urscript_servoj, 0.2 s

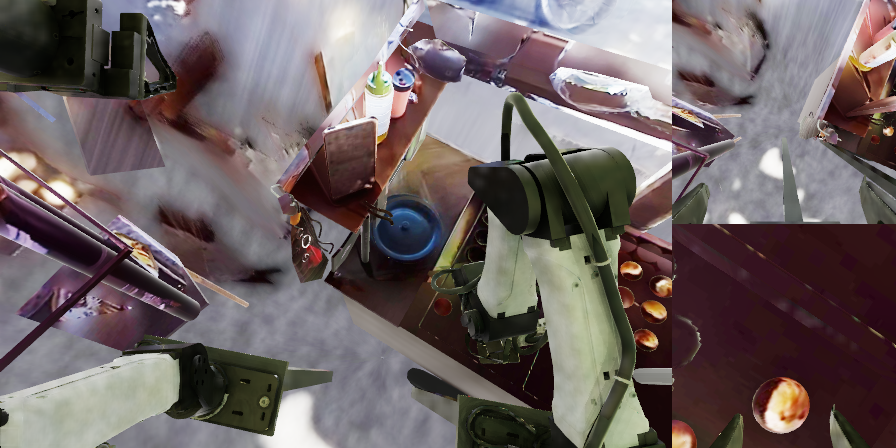R joints 21 154 31 27 22 100, 169 -231 47, 5 -38 -92, -98 -20 2, 52. L joints 13 78 98 -85 7 11, 274 273 581, 45 -2 -90, 1 -100 3, 92. Camera 61 4 829, 36 15 -92, 17 -98 -9
servoj([0.3607, 2.6798, 0.5437, 0.4674, 0.3890, 1.7539]) # right
rq_move(111) # right
servoj([0.2218, 1.3586, 1.7189, -1.4910, 0.1271, 0.1849]) # left
rq_move(0) # left

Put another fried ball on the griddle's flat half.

servoj([0.3519, 2.7439, 0.5724, 0.5287, 0.3871, 1.7412]) # right
rq_move(109) # right
